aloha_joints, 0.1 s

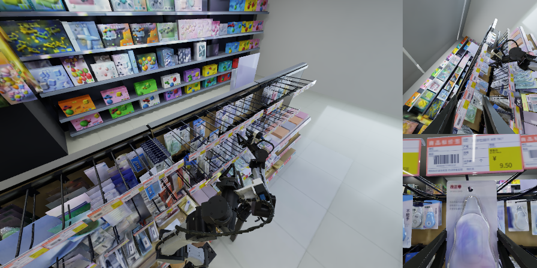R joints -51 50 44 50 -42 33, 239 -349 489, 85 0 52, 0 -100 -1, 75. L joints -128 68 121 -34 -67 77, 29 16 636, 50 -85 13, -38 -35 -86, 45. Camera -133 322 1082, 58 -51 -64, -66 -75 0
[-2.232, 1.180, 2.111, -0.596, -1.174, 1.348, 0.48, -0.889, 0.867, 0.767, 0.864, -0.725, 0.573, 0.80]

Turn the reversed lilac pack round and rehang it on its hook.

[-2.232, 1.180, 2.111, -0.596, -1.174, 1.348, 0.48, -0.892, 0.878, 0.764, 0.885, -0.726, 0.574, 0.36]
